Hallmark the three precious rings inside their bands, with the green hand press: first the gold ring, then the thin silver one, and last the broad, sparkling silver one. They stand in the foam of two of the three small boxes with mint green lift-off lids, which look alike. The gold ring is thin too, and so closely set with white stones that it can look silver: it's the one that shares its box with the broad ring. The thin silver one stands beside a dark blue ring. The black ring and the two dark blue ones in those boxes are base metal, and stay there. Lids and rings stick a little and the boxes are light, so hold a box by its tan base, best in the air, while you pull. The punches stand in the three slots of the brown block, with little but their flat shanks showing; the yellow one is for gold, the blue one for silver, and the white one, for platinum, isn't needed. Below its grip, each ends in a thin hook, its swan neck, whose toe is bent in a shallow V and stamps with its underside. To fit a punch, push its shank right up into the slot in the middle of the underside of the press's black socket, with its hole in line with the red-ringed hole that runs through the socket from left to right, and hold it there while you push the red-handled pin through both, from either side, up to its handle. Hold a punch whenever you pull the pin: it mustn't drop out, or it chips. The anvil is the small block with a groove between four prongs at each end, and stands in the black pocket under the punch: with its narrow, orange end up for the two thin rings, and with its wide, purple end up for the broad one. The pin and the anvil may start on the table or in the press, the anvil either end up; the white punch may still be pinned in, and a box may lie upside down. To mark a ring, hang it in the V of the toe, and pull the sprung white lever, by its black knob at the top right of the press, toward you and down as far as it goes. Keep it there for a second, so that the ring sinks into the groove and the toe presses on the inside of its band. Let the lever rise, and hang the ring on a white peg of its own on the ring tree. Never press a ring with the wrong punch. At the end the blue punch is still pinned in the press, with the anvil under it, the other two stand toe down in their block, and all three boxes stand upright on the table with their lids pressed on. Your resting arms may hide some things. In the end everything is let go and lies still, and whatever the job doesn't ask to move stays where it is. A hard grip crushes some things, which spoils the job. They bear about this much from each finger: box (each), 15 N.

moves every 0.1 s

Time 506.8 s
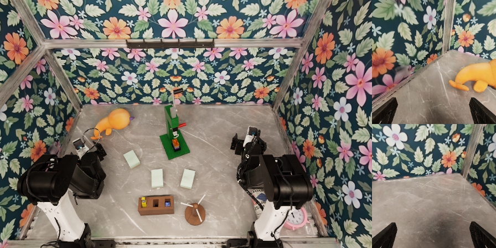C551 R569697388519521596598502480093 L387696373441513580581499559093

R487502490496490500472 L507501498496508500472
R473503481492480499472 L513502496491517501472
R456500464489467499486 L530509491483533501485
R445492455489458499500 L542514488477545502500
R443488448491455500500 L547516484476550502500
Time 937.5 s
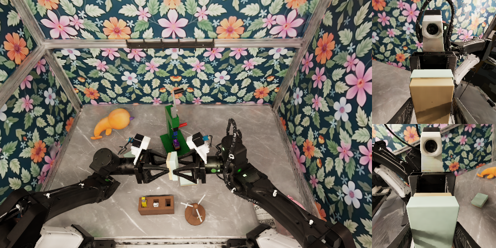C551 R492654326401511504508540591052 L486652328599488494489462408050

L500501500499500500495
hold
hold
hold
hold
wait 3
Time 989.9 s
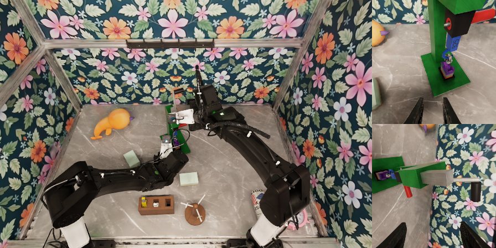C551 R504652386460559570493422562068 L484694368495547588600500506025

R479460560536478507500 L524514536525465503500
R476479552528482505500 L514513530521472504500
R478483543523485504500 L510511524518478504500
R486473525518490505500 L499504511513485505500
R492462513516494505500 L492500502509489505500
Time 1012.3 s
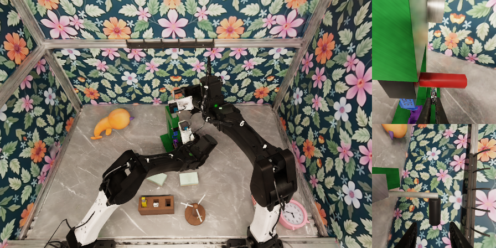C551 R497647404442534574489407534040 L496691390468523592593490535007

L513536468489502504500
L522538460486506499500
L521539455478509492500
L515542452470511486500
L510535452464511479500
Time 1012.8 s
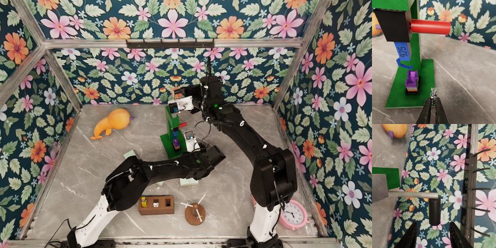C551 R497647404442534574489407534040 L504698376479542588595486529007

L510524450461510474500
L512519450460509471500
L514523448458508472500
L512528446455508474500
L511530446454507475500
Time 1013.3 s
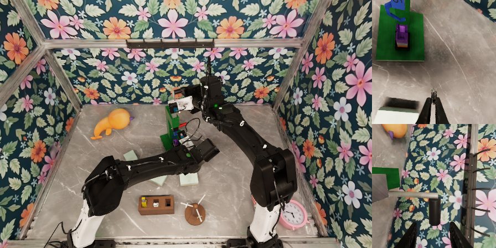C551 R497647404442534574489407534040 L509695363511575565587461530007

L510525446453507475500
L511517444453507474500
L511510444453507474500
L511505443453508474500
L510501443452508474500
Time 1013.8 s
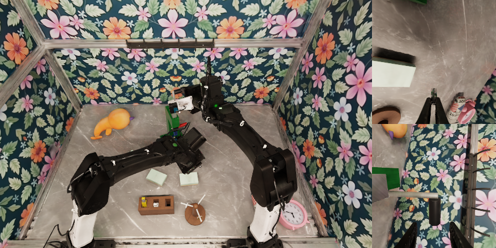C551 R497647404442534574489407534040 L512695351543587523574451546007

L509498442452508474500
L509495443451508475500
L509490444451508474500
L510488450454507475500
L508489455455507477500
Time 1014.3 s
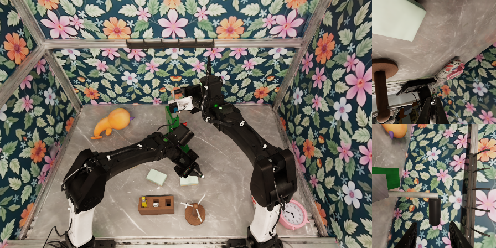C551 R497647404442534574489407534040 L514693339567572480563459566007

L509492463462506481500
L510498469468505484500
L511510469475505490500
L511519469479505496500
L508520474484505499500
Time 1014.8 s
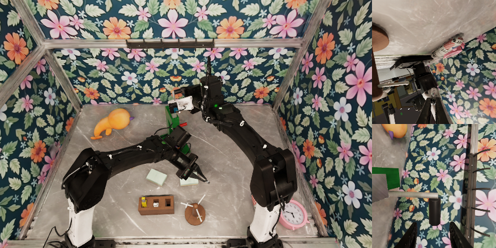C551 R497647404442534574489407534040 L517690333577554465558465573007

L505519479487505500500
L501520481488504501500
L499520483488504502500
L498521483489504502500
L498520483489504502500
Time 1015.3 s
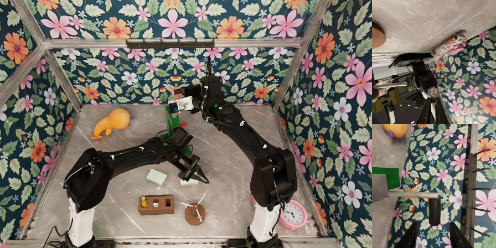C551 R497647404442534574489407534040 L518691331577551462559467574007

L498518485490504502500
L499510489493503501500
L500501494496502500500
L500497497
L499498499
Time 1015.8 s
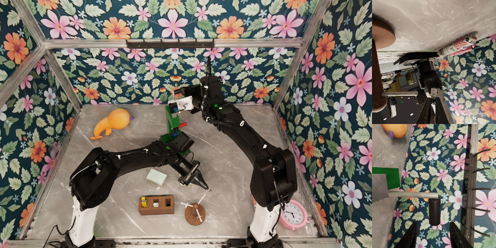C551 R497647404442534574489407534040 L518695328575549456561473574007

hold
hold
hold
L501498501
L501498502
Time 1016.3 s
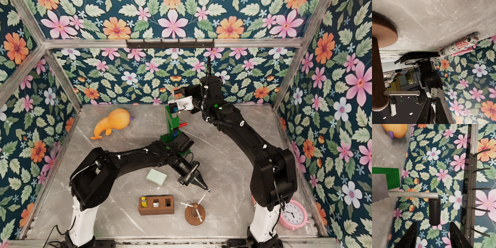C551 R497647404442534574489407534040 L518695327575549455562475575007

L501498502
L501498502
L501498502
L501498502
L501499502
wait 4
L498503500501498500500
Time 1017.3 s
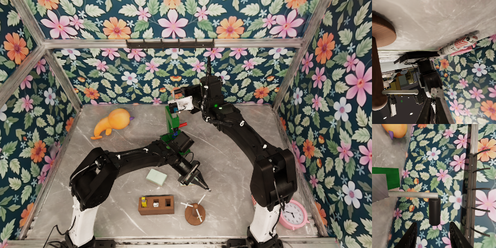C551 R497647404442534574489407534040 L518695328575549455561474575007

L496505499501496501500
L495506499500495501500
L495503498500496501500
L498495500501497499500
L499491501503498498500
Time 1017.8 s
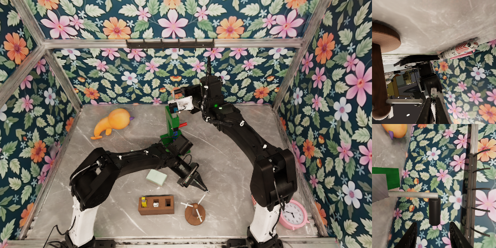C551 R497647404442534574489407534040 L517698328575549457560476577007

L498492500502498499500
L497493499
L498495499
L499497500
hold
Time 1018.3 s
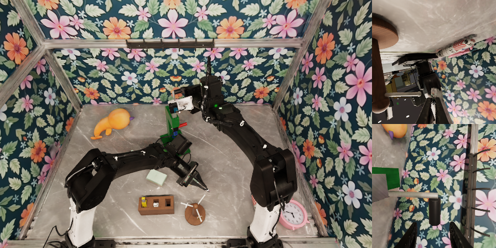C551 R497647404442534574489407534040 L517696328577549459558474577007

L499502499
hold
hold
hold
L499500499
L498500497
